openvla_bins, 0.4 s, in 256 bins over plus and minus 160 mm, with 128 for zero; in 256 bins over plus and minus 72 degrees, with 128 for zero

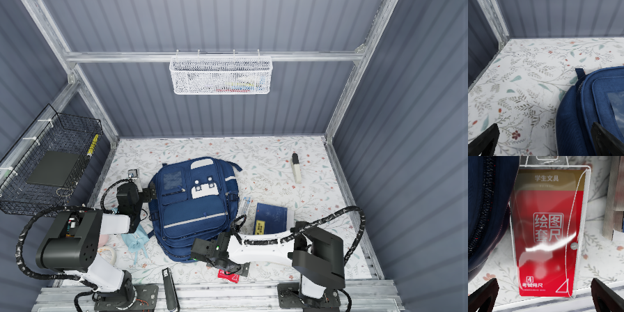R -13 375 800, 5 49 87, 97 18 -17, 92. L -399 122 960, -21 -43 88, 98 -8 19, 93. Camera 903, -1 -63 -78

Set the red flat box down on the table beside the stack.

132 132 132 127 130 126 254 128 128 128 128 128 128 255
